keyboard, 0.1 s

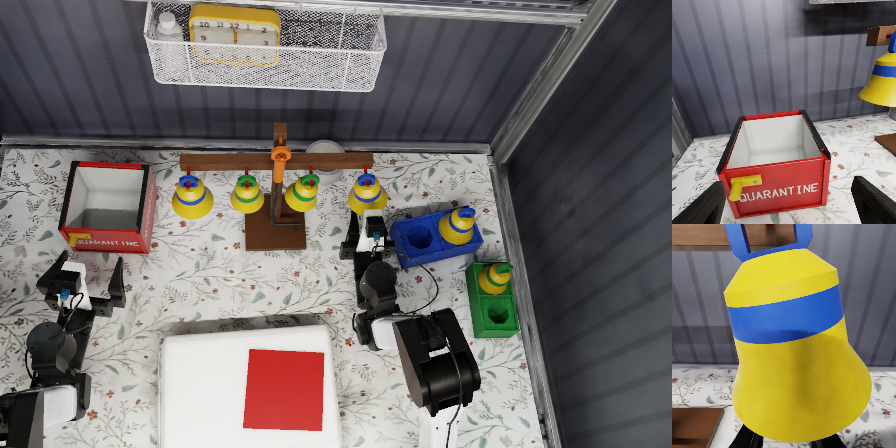R 182 1068 533, -8 -2 100, 100 0 8, 32. L -315 1047 396, 8 0 100, 99 7 -8, 92. Camera 1205, 11 90 43, 99 -12 0

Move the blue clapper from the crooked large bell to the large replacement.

-
